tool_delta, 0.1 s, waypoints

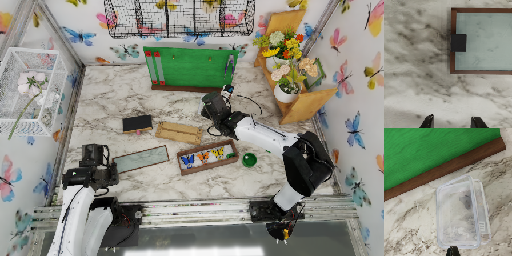R 80 772 492, -11 65 75, 87 42 -24, 0. L -314 835 216, -7 97 25, 97 0 26, 33. Camera 901, 0 89 45, 100 0 0

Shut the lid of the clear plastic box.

R526501519479491476500 L500500500500499500501
